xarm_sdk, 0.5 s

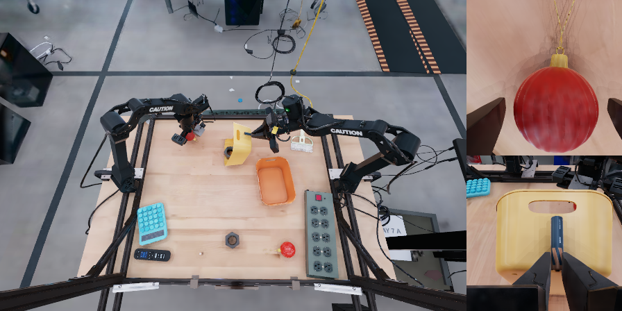R 168 -73 187, -3 89 -45, 100 3 -1, 9. L 255 229 37, 4 13 -99, -89 46 2, 79. Camera -254 1 924, 41 1 -91, 1 -100 -1
right.set_servo_cartesian([167.9, -72.9, 186.7, -178.5, -63.4, 90.6])
right.set_gripper_position(94)
left.set_servo_cartesian([254.7, 229.1, 37.3, 178.8, 7.8, -117.5])
left.set_gripper_position(840)

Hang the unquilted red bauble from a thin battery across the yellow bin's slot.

right.set_servo_cartesian([167.7, -72.8, 187.0, -178.6, -63.5, 90.7])
right.set_gripper_position(0)
left.set_servo_cartesian([255.0, 230.9, 26.9, 178.7, 7.9, -117.5])
left.set_gripper_position(805)
